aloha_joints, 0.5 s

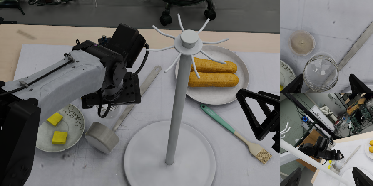R joints -29 43 33 1 -72 37, 259 -189 300, 73 68 -5, 45 -54 -72, 90. L joints -27 111 81 -44 -11 -35, 395 67 66, 33 5 -94, 16 -99 0, 81. Camera -74 -21 818, 54 3 -84, 5 -100 0
[-0.472, 1.946, 1.422, -0.767, -0.198, -0.607, 0.86, -0.505, 0.754, 0.583, 0.018, -1.249, 0.648, 0.96]

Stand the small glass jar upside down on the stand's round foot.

[-0.450, 1.987, 1.371, -0.689, -0.190, -0.578, 0.79, -0.505, 0.754, 0.583, 0.018, -1.249, 0.648, 0.94]
